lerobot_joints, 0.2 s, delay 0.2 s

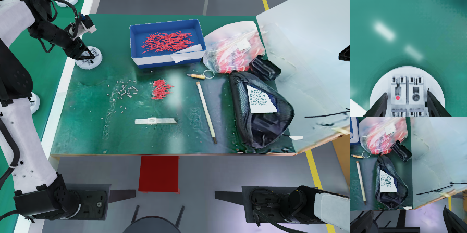R joints -12 78 99 -84 -5 -10, 281 -353 307, 47 -1 -88, 0 -100 1, 92. L joints 13 144 126 -60 26 62, 538 362 30, 28 -37 -89, -78 -62 1, 51. Camera 46 11 553, 39 0 -92, 1 -100 0
{"right_j1.pos": -12.0, "right_j2.pos": 78.0, "right_j3.pos": 99.2, "right_j4.pos": -83.7, "right_j5.pos": -4.9, "right_j6.pos": -10.4, "right_grip.pos": 100, "left_j1.pos": 13.1, "left_j2.pos": 144.4, "left_j3.pos": 126.2, "left_j4.pos": -59.8, "left_j5.pos": 25.9, "left_j6.pos": 62.0, "left_grip.pos": 55}

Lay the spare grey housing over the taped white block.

{"right_j1.pos": -12.0, "right_j2.pos": 78.0, "right_j3.pos": 99.2, "right_j4.pos": -83.7, "right_j5.pos": -4.9, "right_j6.pos": -10.4, "right_grip.pos": 100, "left_j1.pos": 13.1, "left_j2.pos": 144.4, "left_j3.pos": 126.2, "left_j4.pos": -59.9, "left_j5.pos": 25.9, "left_j6.pos": 62.0, "left_grip.pos": 0}
